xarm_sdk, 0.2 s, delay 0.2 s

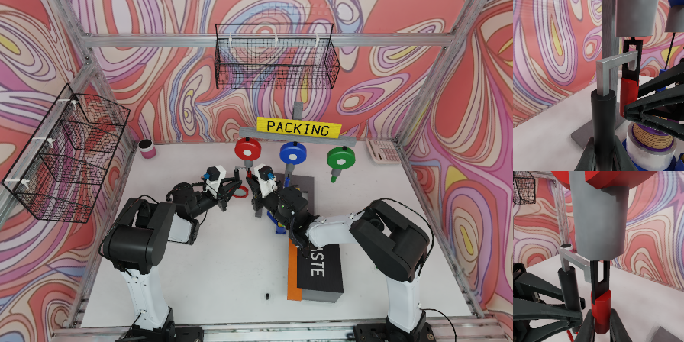R 407 72 187, 80 60 -2, 60 -80 0, 14. L 414 115 165, 58 -81 1, -81 -58 0, 14. Camera -114 67 872, 63 -1 -78, -2 -100 0
right.set_servo_cartesian([407.3, 72.4, 187.2, 167.5, -88.8, 49.4])
right.set_gripper_position(119)
left.set_servo_cartesian([413.6, 115.0, 165.1, 16.0, -89.2, 109.7])
left.set_gripper_position(122)

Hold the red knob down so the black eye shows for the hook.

right.set_servo_cartesian([407.4, 72.4, 186.7, 167.8, -88.7, 49.0])
right.set_gripper_position(0)
left.set_servo_cartesian([418.3, 114.7, 165.1, -7.0, -89.6, 132.9])
left.set_gripper_position(0)
